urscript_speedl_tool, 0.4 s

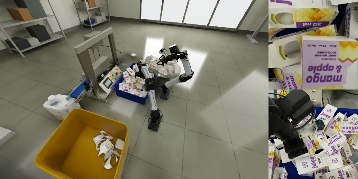R 262 577 1018, -76 53 37, 39 -7 92, 95. L 68 845 1060, -8 95 32, 99 11 -6, 86. Camera 1017, 0 70 71, 100 0 0

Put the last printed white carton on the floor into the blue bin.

speedl(in_tool([0.000, 0.000, 0.000, 0.00, 0.00, 0.00]), a=5) # right
rq_move(0) # right
speedl(in_tool([-0.081, -0.024, -0.231, 0.11, 0.25, -0.40]), a=5) # left
rq_move(24) # left
